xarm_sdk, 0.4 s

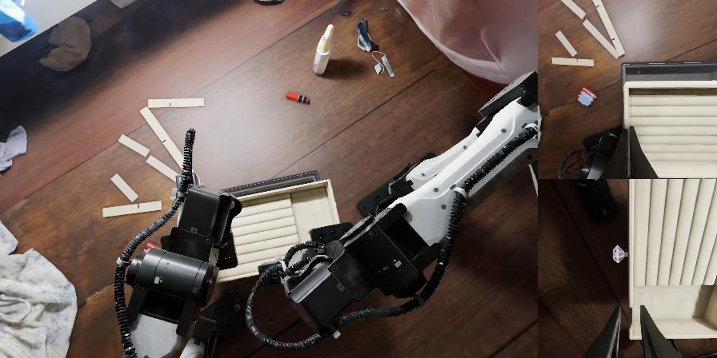R -7 -10 170, 9 16 -98, 92 -39 2, 24. L 126 126 165, 21 -9 -97, -39 -92 1, 3. Camera 46 56 856, 15 -10 -98, -56 -83 0
right.set_servo_cartesian([-6.5, -10.5, 169.7, 179.0, -10.3, 67.0])
right.set_gripper_position(221)
left.set_servo_cartesian([126.1, 125.6, 165.0, 179.6, -13.2, -22.8])
left.set_gripper_position(26)

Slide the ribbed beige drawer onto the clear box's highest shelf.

right.set_servo_cartesian([-6.1, -11.0, 153.9, 179.8, -10.7, 67.0])
right.set_gripper_position(227)
left.set_gripper_position(0)
